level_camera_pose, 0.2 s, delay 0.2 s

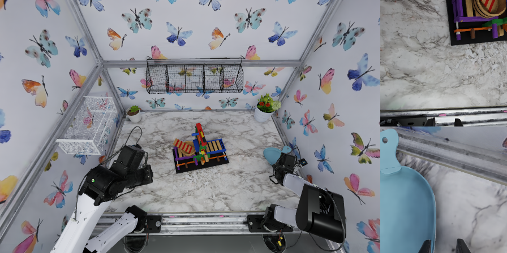R 523 842 375, 54 71 45, 42 23 -88, 23. L -166 620 253, 22 87 43, 95 -29 9, 18. Camera 881, 0 78 63, 100 0 0
R631711344554571545542523412023 L458655313522587543595471509018

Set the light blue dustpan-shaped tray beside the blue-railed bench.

R631709346554568549544526414022 L458655313523587543595471509018
